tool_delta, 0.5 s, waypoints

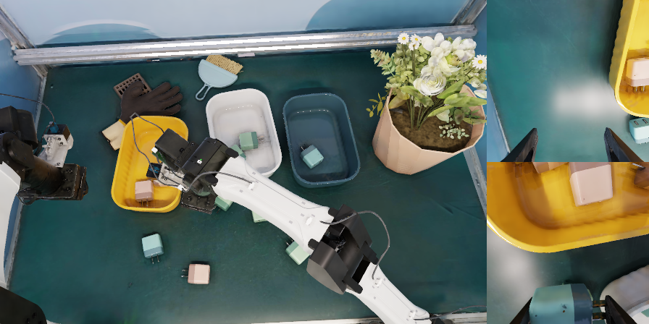R -109 767 247, -17 98 13, 23 -9 97, 62. L -380 707 231, -4 99 12, 100 4 0, 63. Camera 847, -2 92 38, 100 2 0

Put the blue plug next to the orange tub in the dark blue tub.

R464561436499503511468 L500500500500500500501
